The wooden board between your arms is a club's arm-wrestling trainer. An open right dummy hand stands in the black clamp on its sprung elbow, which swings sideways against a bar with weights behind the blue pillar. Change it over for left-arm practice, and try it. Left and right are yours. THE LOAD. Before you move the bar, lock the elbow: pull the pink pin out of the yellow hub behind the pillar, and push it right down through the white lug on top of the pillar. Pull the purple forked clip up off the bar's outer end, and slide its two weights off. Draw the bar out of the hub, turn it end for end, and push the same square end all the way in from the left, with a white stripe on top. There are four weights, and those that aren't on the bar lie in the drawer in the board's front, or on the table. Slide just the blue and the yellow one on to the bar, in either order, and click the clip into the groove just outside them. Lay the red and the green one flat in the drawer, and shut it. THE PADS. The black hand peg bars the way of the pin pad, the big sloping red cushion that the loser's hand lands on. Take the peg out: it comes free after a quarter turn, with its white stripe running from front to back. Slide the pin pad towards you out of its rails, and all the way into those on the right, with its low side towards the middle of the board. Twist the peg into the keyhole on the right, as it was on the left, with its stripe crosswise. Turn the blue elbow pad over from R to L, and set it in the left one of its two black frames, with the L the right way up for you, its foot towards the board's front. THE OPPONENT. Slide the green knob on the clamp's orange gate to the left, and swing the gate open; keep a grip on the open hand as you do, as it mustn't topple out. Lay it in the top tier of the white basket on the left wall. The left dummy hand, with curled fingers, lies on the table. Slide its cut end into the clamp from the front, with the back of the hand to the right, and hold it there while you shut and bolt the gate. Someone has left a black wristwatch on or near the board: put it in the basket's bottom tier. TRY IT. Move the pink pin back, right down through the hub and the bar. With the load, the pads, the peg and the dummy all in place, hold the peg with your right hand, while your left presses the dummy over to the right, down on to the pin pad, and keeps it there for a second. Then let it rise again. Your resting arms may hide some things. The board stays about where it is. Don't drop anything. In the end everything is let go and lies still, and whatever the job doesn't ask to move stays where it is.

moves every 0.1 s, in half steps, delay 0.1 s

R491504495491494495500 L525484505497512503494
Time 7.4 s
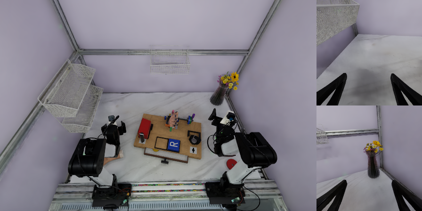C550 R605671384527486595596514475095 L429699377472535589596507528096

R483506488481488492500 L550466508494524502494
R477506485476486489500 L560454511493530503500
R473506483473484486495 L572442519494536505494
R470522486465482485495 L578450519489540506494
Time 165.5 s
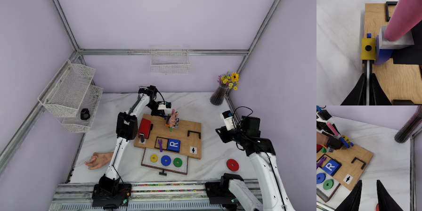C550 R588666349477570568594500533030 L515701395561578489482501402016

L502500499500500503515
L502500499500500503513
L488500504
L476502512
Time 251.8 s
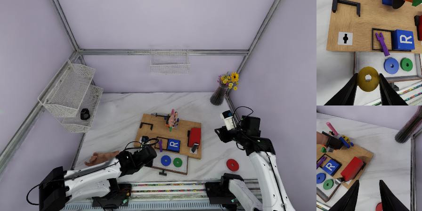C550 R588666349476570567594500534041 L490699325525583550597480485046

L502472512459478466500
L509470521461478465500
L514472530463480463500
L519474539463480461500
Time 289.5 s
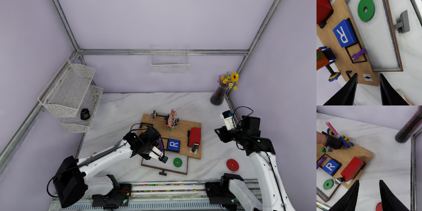C550 R588666349476570567594500533041 L497692329527593527450537422047

L515516506518550529495
L519512508520550528495
L526508513520550528500
L531506519520550528500
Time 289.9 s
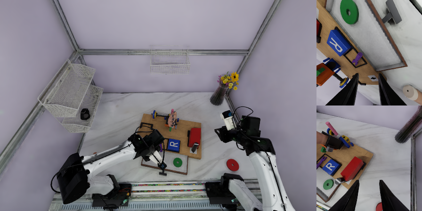C550 R588666349476570567594500533041 L498695328520593529426534442043

L533506522520548525500
L529506520519542523500
L525506518515538521500
L525506518514532520495
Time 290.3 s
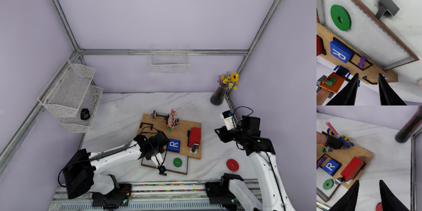C550 R588666349476570567594500533041 L502696329518593533413530461043

L525506518512530518495
L524508517511530517500
L521508514510526515500
L517506512507518512500
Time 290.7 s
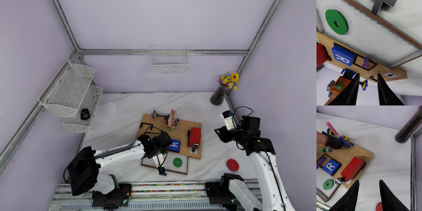C550 R588666349476570567594500533041 L505696331516592536406525478038

L513506510505512509500
L509506508503508507500
L508506507502504506500
L508506507501504504500
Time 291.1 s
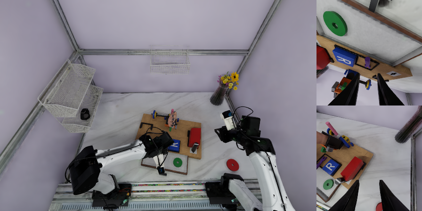C550 R588666349476570567594500533041 L506696331516591537404523484038

L508508507
L507506505
L503504503
hold
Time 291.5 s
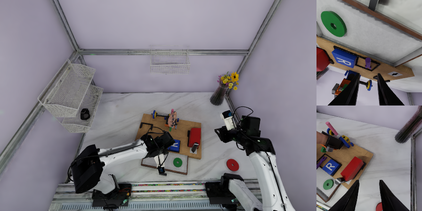C550 R588666349476570567594500533041 L507697332515592537403521486038

hold
hold
L505516509500500500494
L505530516500502500494
L508538519
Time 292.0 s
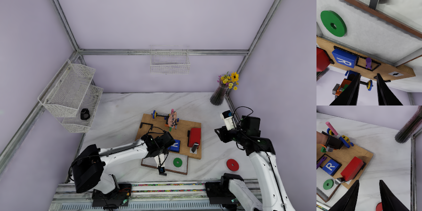C550 R588666349476570567594500533041 L507697332515592538403521486036

L503540516
L499540511
L495538507
L495534504
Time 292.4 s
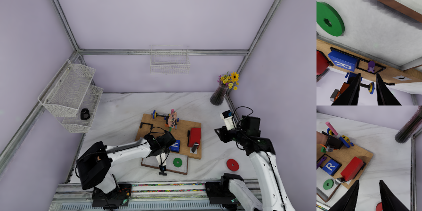C550 R588666349476570567594500533041 L509702336515591539403522488033

L493526501
L492528499
L489530499
L489534499494500502500
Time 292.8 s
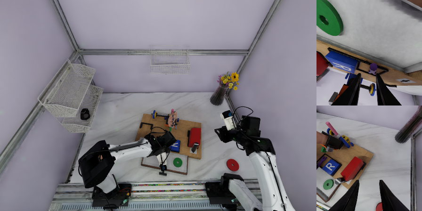C550 R588666349476570567594500533041 L510703337516590540403522488033

L487532497494500502500
L489526496494500502500
L489522493494500502500
L488520492494500502500
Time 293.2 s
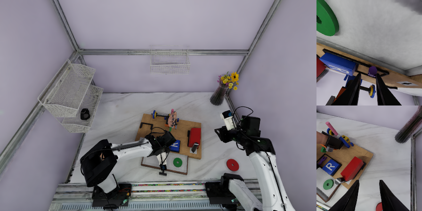C550 R588666349476570567594500533041 L510705338516590540403522488033

L488518492494500502500
L488518492494500502500
L487518490494500502500
L490516490494500502500
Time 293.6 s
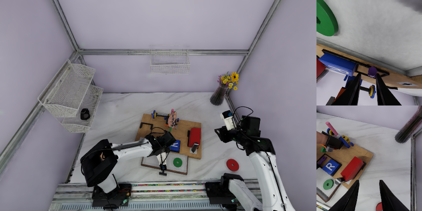C550 R588666349476570567594500533041 L510706338516591539403522488033

L494510492
L497504497
hold
hold
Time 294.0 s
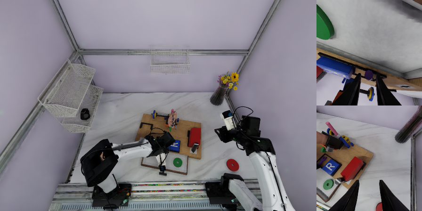C550 R588666349476570567594500533041 L509707337515591538403521488033

L499502498500500500467
L500500500500500500467
L500500500500500500486
L500500500500500500486
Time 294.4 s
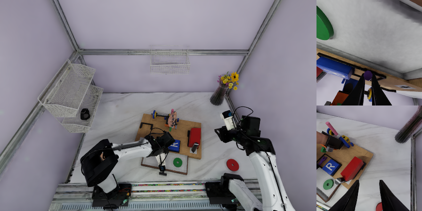C550 R588666349476570567594500533041 L509708337515592537403521488015

L500500500500500500486
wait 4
L495470497497498500490
L491442495496496498490
L474432487485488491490
L462426482481480482490
L454438481474474477490
L457450478470472478490
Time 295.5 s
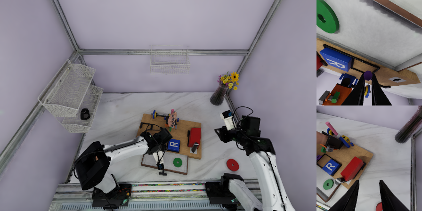C550 R588666349476570567594500533041 L504701336516593532405523481015

L465460485465470477490
L472460491464468475490
L480454504465466469490
L485450510465466467490
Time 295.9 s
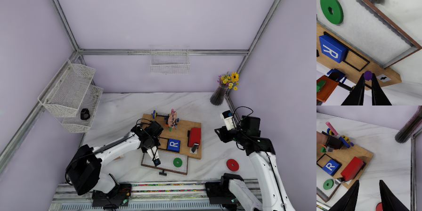C550 R588666349476570567594500533041 L497698336519596521410526464015

L489450514465468467490
L492452519465468467490
L495458525462470466490
L497464528462470466490
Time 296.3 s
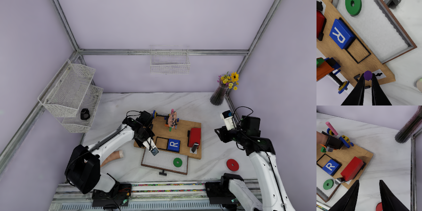C550 R588666349476570567594500533041 L492692342532594510426532441015

L498464535462470466490
L500460538464470465490
L504458546463468463490
L503460549463468463490
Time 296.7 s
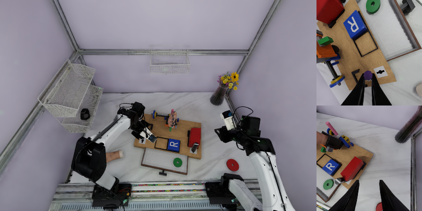C550 R588666349476570567594500533041 L489689351544590502442531425015

L504460556463468461490
L504460559463468461490
L506458565464468459490
L506458567464470459490
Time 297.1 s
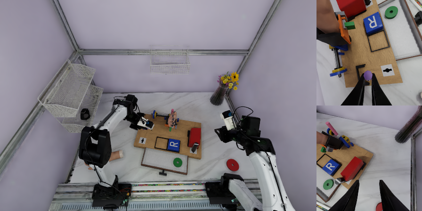C550 R588666349476570567594500533041 L487686363558581498461526412015

L511464542472478469490
L510464544472480469490
L509462549471478467490
L511464548476480470490
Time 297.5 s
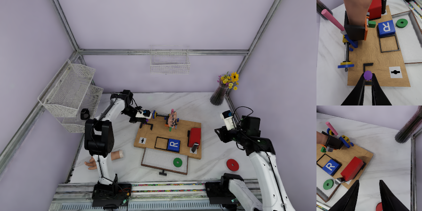C550 R588666349476570567594500533041 L486683373569572497476520405015

L506470555475478469490
L509470559474478467490
L514468561476480468490
L515472565475480469490
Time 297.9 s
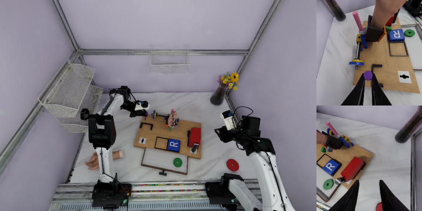C550 R588666349476570567594500533041 L485681383576564499487515402015

L517474559475480469490
L518474557477482472490
L515476547479484474490
L522482534485490479490
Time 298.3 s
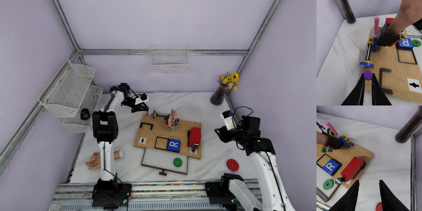C550 R588666349476570567594500533041 L486681395584555502499506400015

L528488519489492483490
L532492510491496486490
L525492505494496489490
L528494500495500491490
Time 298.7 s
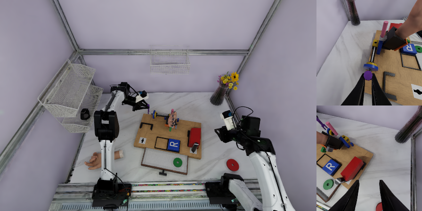C550 R588666349476570567594500533041 L488681399586551504504502400015

L529498494495500491490
L531494493497502493490
L526492494497502493490
L526484497499502493490
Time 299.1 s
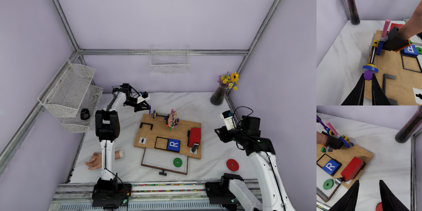C550 R588666349476570567594500533041 L490683399586550504505499400015

L523488497499500493490
L519488495499500493490
L518484493499502493490
L515474496502502493490
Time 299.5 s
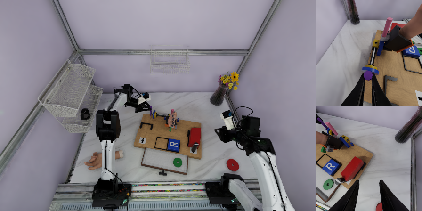C550 R588666349476570567594500533041 L491685399587550504505498400015

L516472495502502493490
L516472495502502493490
L515472493502502493490
L513474494502502493490
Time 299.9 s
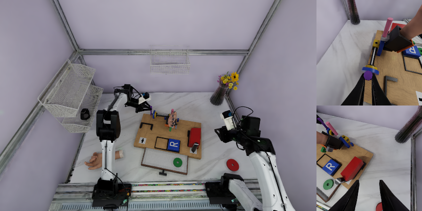C550 R588666349476570567594500533041 L492685399587550504505498400015

L511474494502502493490
L511474494503502495490
L509480495
L500490497
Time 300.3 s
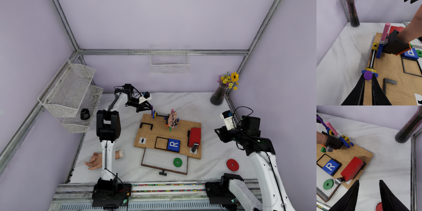C550 R588666349476570567594500533041 L494683398588547503504499400015

L493502503
L490508503
L493508503
L496508501
L496508501
L496508501
L497506503
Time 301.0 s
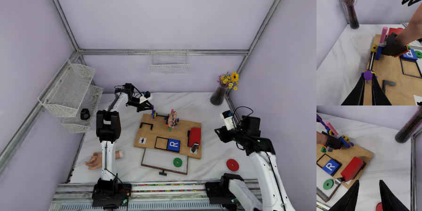C550 R588666349476570567594500533041 L494681398589546503503500400015

L497506503
L497506503
L497506503
L495508504
L495510504499498506490
L495510504
L495512504
L498510504
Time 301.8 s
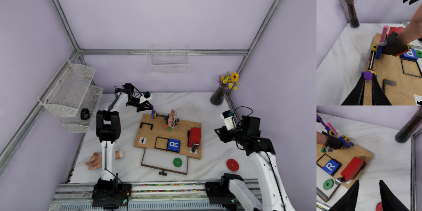C550 R588666349476570567594500533041 L494682398588547503504499400015

L498508504
L500508503
L500508503
L500508503
L500508503
L500506503
L498506501
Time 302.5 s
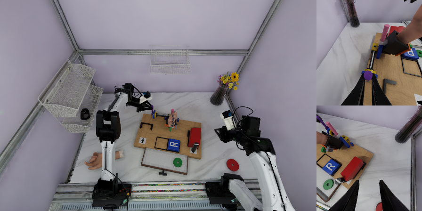C550 R588666349476570567594500533041 L494682398587548504504500400015

L498506501
L498506501
L500506500
L500506500
L500506500
L500506500
L500504500
L500504500
L500504500
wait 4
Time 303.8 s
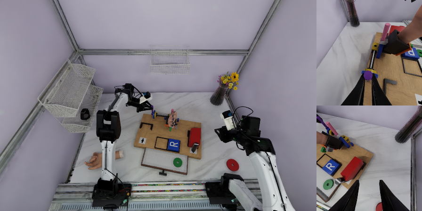C550 R588666349476570567594500533041 L494683398587549504504499400015

hold
L500500500
L500500500501500502490
hold
L500502500
L500504500
L500506500
L502510499
L502512499
L502514499
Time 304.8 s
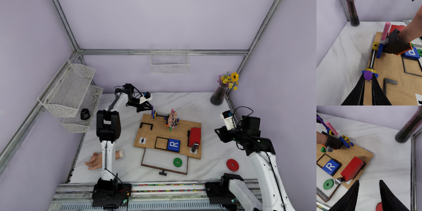C550 R588666349476570567594500533041 L494684398587549504505500400015

L501512502
L502510499
L502510499
L502510499
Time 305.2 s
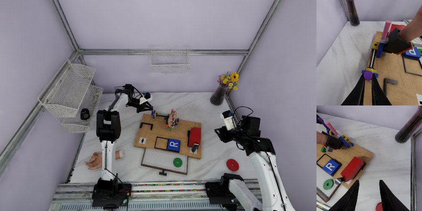C550 R588666349476570567594501533041 L494684398587549504505500400015

L502510499
L502510499
L502508499
L500508500
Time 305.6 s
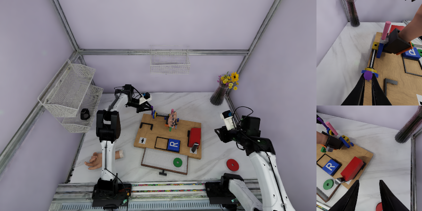C550 R588666349476570567594501533041 L493684398588548504505499400015

L498508501499500506490
L498508501501500507490
L500508500
L500508500
L498506501
L498506501
L498506501
L498506501
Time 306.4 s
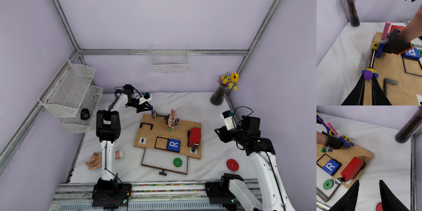C550 R588666349476570567594501533041 L493684398588548504505499400015

L498506501
L498506501
L498506501
L498506501
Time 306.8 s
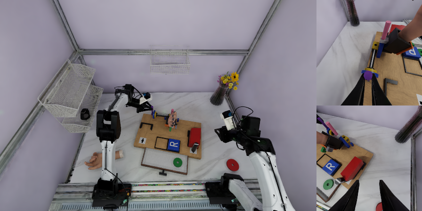C550 R588666349476570567594501533041 L494684398587549504505500400015

L498510501
L498514501
L498516501
L498520501
L498524501
L498528501
L498528501
L498528501
L498528501
L498528501
L498528501
L498528501
L498528501
L498528501
L498528501
L498528501
L498528501
L498528501
L498528501
L498520501
L498512501
L498504501
L498498501
L498490501
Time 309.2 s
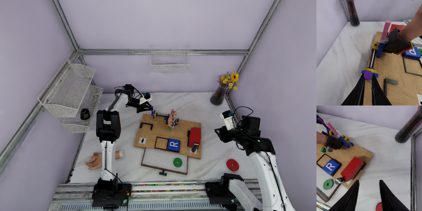C550 R588666349476570567594501533041 L494684398587549504504500400015

L497482503
L496476501
L497470500497500493490
L497470500497500490490
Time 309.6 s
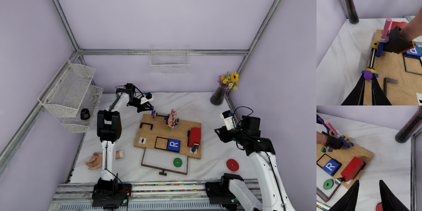C550 R588666349476570567594501533041 L494684398585553504504501400015

L498470501498500488490
L500472500499500486490
L501476502499500486490
L501478502499500486490
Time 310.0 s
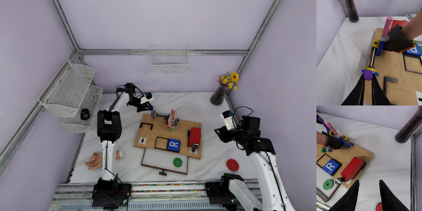C550 R588666349476570567594501533041 L494684398584555504504501400015

L501480502499500486490
L501484502499500486490
L500486500499500486490
L502486499496500485490
L502486499496500485490
L502486499496500485490
L502486499496500485490
L502486499496500485490
L502486499497500487490
L502486499497500487490
L503488497498500488490
L503488497498500491490
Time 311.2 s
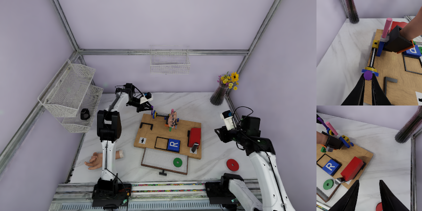C550 R588666349476570567594501533041 L493684398585553504504500400015

L506488498499500493490
L506488498
L506488498
L506488498
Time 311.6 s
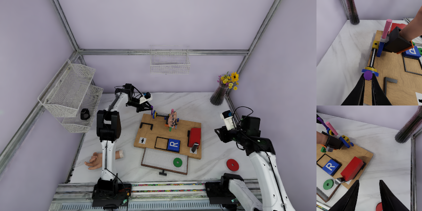C550 R588666349476570567594501533041 L493684399586551504505499400015

L506488498
L506490498
L506492498
L503494497
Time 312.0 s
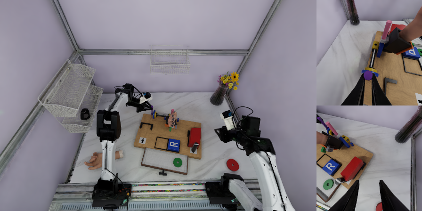C550 R588666349476570567594501533041 L493684399587550504505499400015

L503496497
L502498499
L502500499
L500504500
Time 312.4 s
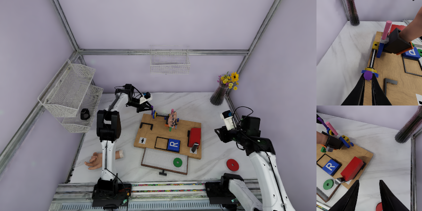C550 R588666349476570567594501533041 L494684399587549503505499400015

L500506500
L502508499
L502512499
L502512499
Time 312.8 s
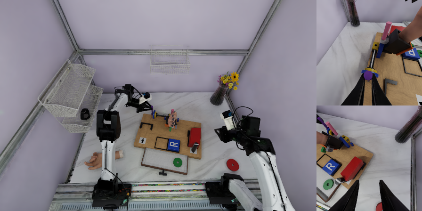C550 R588666349476570567594501533041 L493684399588547504505498400015

L502512499502502506490
L502512499503502507490
L503512500502502509490
L503512497502502509490
L503510500502502509490
L503510500503502507490
L503510500503502507490
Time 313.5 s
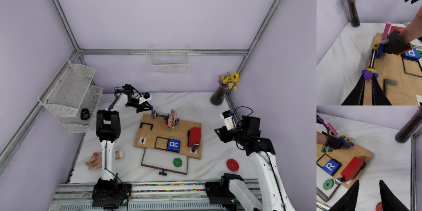C550 R588666349476570567594501533041 L493684399588547504505498400015

L501510502
L500510500
L500510500
L500510500
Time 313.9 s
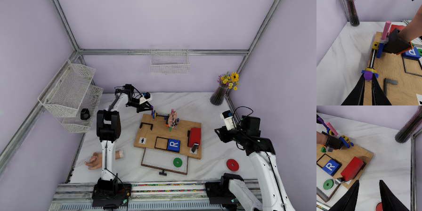C550 R588666349476570567594501533041 L494684398587548503504499400015

L498510501
L498510501
L500508500
L500508500
L500508500
L500508500
L500508500
L500508500
L500508500
L500508500
L500508500
L500508500
L500500500
L500494500
L500486500
L500480500
L498476501
L496472501
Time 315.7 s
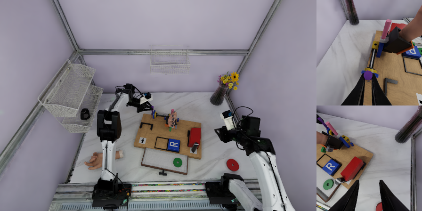C550 R588666349476570567594501533041 L494684398586551503504500400015

L496472501498498494490
L494472502499498493490
L494474502499498493490
L494476502499498493490
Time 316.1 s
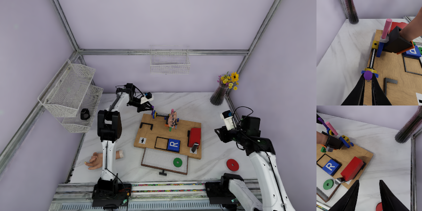C550 R588666349476570567594501533041 L494684398585552503503500400015

L494480502499498493490
L494482502499498493490
L495484504499498493490
L494488502498498491490
L494488502498498491490
L496488501498498491490
L496488501498498491490
L496488501498498491490
L496488501498498491490
L496488501498498491490
L496488501498498491490
L496488501498498494490
L497488500
L497488500
